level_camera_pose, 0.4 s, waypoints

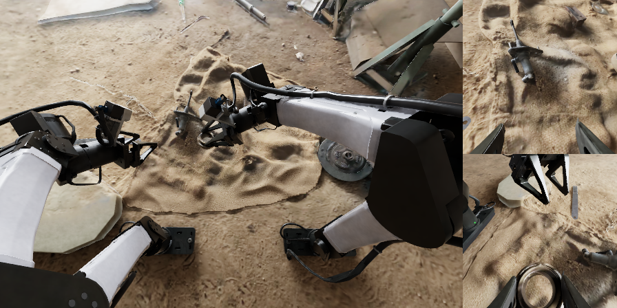R -68 420 224, -89 41 -21, -23 2 97, 42. L -249 427 214, 48 64 60, 85 -17 -50, 68. Camera 589, 0 93 38, 100 0 0
R483605306411541479477502597042 L438607304548564560585483450068

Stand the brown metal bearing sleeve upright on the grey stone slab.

R483605306411541479478502598031 L454605300581546537544496410078
